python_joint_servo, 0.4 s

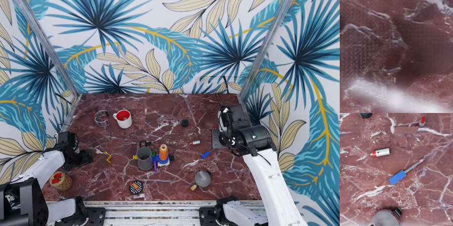R joints 14 62 81 -79 7 12, 232 -270 289, 50 0 -87, 0 -100 0, 0. L joints 13 72 35 -37 -3 -11, 233 364 47, 25 10 -96, 40 -92 1, 90. Camera -109 -65 883, 62 -1 -78, 0 -100 1
right.servo_j([0.248, 1.083, 1.416, -1.375, 0.126, 0.213])
right.gripper.move(0.000)
left.servo_j([0.226, 1.259, 0.617, -0.641, -0.047, -0.195])
left.gripper.move(0.090)

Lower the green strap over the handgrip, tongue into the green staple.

left.servo_j([0.290, 1.278, 0.611, -0.425, -0.245, -0.453])
